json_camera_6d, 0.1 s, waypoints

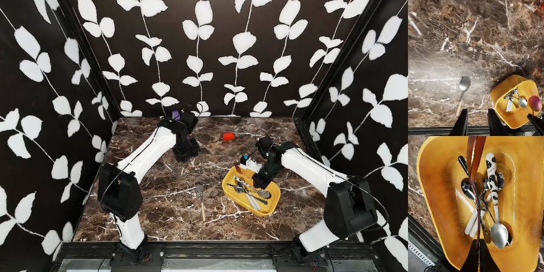R 224 213 828, -23 68 70, 67 -42 62, 2. L -50 96 822, 24 52 82, 88 -47 4, 25. Camera 877, 1 -63 -77
{"right": {"position": [0.224, 0.213, 0.828], "rotation": [-0.709, -0.609, 0.355, 0.667, -0.415, 0.619], "gripper": 0.002}, "left": {"position": [-0.050, 0.096, 0.822], "rotation": [-0.406, -0.717, 0.567, 0.882, -0.469, 0.038], "gripper": 0.025}}

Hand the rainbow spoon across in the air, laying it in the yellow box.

{"right": {"position": [0.251, 0.230, 0.845], "rotation": [-0.793, -0.490, 0.363, 0.606, -0.573, 0.551], "gripper": 0.000}, "left": {"position": [-0.084, 0.102, 0.831], "rotation": [-0.451, -0.699, 0.555, 0.892, -0.382, 0.244], "gripper": 0.026}}
